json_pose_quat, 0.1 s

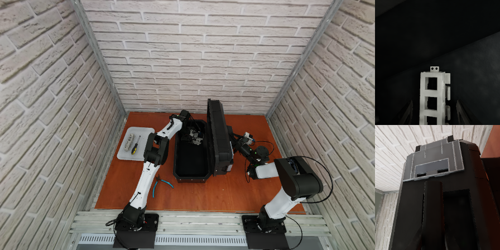R 393 -168 209, 77 62 13, -1 22 -98, 22. L 479 26 31, 1 -52 -85, -92 32 -21, 55. Camera -104 79 884, 64 -1 -77, 1 -100 2
{"right": {"position": [0.393, -0.168, 0.209], "rotation": [0.704, -0.567, 0.337, -0.262], "gripper": 0.022}, "left": {"position": [0.479, 0.026, 0.031], "rotation": [0.148, 0.535, -0.800, 0.229], "gripper": 0.055}}

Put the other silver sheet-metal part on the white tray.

{"right": {"position": [0.394, -0.168, 0.209], "gripper": 0.000}, "left": {"position": [0.479, 0.027, 0.025], "rotation": [0.151, 0.543, -0.794, 0.227], "gripper": 0.056}}
